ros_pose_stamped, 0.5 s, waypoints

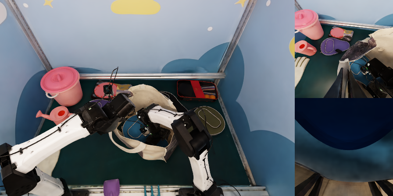R 239 -133 38, -24 -25 -94, 75 -66 -2, 95. L 301 87 287, 75 10 -65, 14 -99 1, 12. Camera -120 -51 879, 63 -2 -77, -2 -100 1
right_pose: {position: {x: 0.2393, y: -0.1330, z: 0.0376}, orientation: {x: 0.896, y: 0.409, z: -0.163, w: 0.064}}
right_gripper: {position: 0.0946}
left_pose: {position: {x: 0.3005, y: 0.0869, z: 0.2870}, orientation: {x: -0.907, y: -0.064, z: -0.416, w: 0.025}}
left_gripper: {position: 0.0118}

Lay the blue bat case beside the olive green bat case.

right_pose: {position: {x: 0.2201, y: -0.1274, z: 0.0948}, orientation: {x: 0.927, y: 0.369, z: -0.062, w: 0.029}}
right_gripper: {position: 0.0599}
left_pose: {position: {x: 0.3048, y: 0.0793, z: 0.2804}, orientation: {x: -0.912, y: -0.084, z: -0.402, w: -0.008}}
left_gripper: {position: 0.0084}
